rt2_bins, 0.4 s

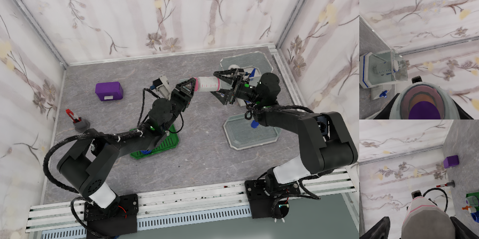R 360 -126 239, 48 88 0, -17 10 -98, 77. L 358 -38 246, 77 -64 5, -17 -14 98, 49. Camera -108 42 872, 46 -3 -89, -11 -99 -2

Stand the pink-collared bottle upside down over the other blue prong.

0 128 128 128 128 128 128 147 128 128 128 129 128 127 159
